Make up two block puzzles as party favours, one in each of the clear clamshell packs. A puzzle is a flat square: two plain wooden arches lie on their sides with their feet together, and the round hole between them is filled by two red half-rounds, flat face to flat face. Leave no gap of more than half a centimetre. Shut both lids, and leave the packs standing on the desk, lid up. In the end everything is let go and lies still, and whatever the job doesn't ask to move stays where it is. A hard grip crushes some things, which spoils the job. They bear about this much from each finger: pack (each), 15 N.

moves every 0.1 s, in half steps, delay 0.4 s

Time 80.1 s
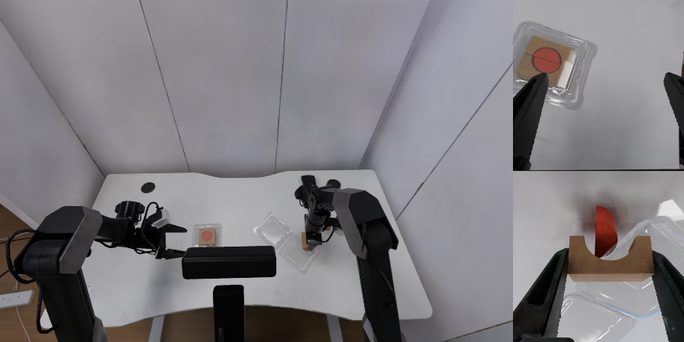C549 R543714352500600500494500400060 L443691341585551516531477408088

R507528490
R508524488495500498500
R508522488495500498500
R508520488494500496500
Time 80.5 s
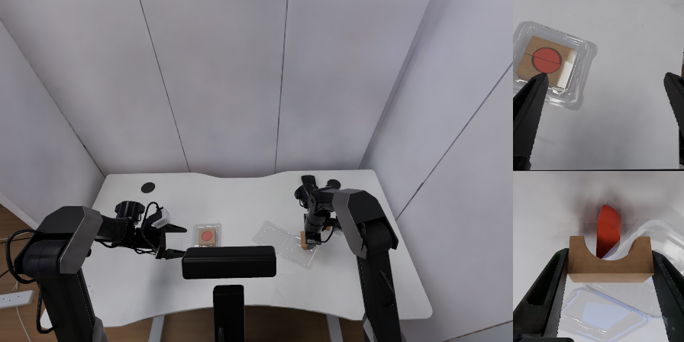C549 R542715354499600503493503400060 L443691341585551516531477408088

R508518488492500497500
R507518490494500496500
R505518491
R506514493
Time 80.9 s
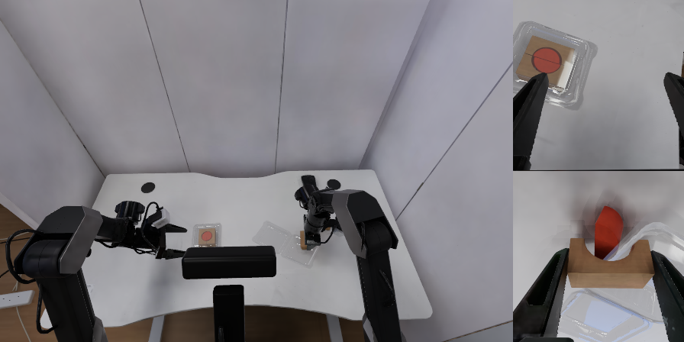C549 R542716354498600503493503400060 L443691341585551516531477408088

R505514491
R505514491
R505514491
R505514491
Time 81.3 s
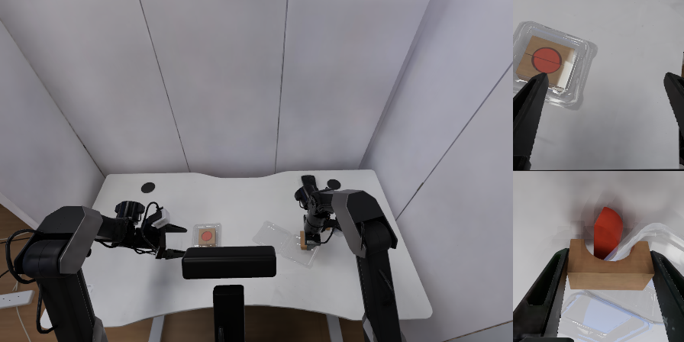C549 R542716354498600503493503400060 L443691341585551516531477408088

R505514491
R505514491
R505512491
R505512491
R506514493
R506514493
R506514493
R505514491
R505514491
R503502492
R500492491
R500482496
R497472499
R493460508
R488450517
R482442519
R478436519
